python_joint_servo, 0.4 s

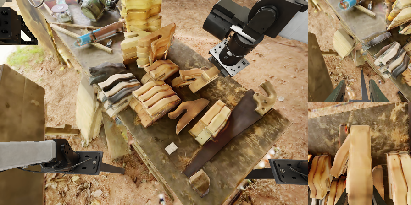R joints 52 119 120 -81 15 104, 303 -102 173, 31 -4 -95, -77 -60 -22, 32. L joints 13 77 99 -84 5 11, 273 464 307, 48 2 -88, 3 -100 -1, 38. Camera -41 99 556, 47 4 -88, 4 -100 -2
right.servo_j([0.900, 2.082, 2.101, -1.420, 0.268, 1.808])
right.gripper.move(0.032)
left.servo_j([0.233, 1.340, 1.728, -1.466, 0.092, 0.186])
left.gripper.move(0.038)

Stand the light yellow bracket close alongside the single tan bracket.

right.servo_j([0.797, 2.307, 2.259, -1.524, 0.222, 1.968])
right.gripper.move(0.000)
left.gripper.move(0.037)
